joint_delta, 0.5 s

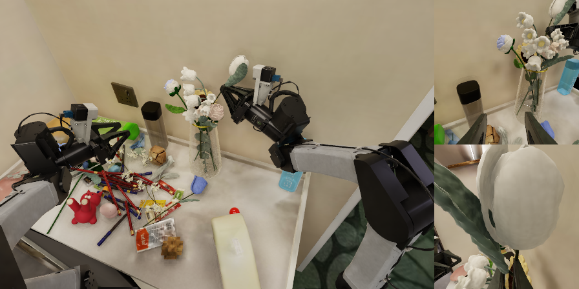R joints 27 101 60 60 -24 25, 423 -18 338, 58 75 30, 81 -52 -27, 11. L joints 16 69 35 28 61 3, 345 256 261, 71 -71 -4, -71 -71 3, 44. Camera -119 1 704, 68 0 -73, 1 -100 0

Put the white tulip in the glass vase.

R505554475540491492489 L500500500500500500501
